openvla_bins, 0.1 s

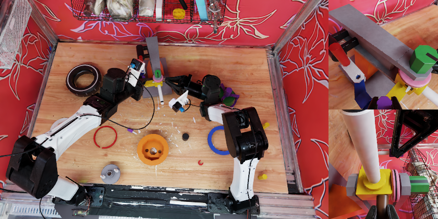R 16 -119 852, -93 -34 14, 0 -39 -92, 14. L -86 -120 825, 50 -47 73, 82 53 -22, 13. Camera 890, -1 -38 -93

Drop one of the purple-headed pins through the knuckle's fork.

128 128 128 128 128 128 29 128 128 129 128 128 128 0
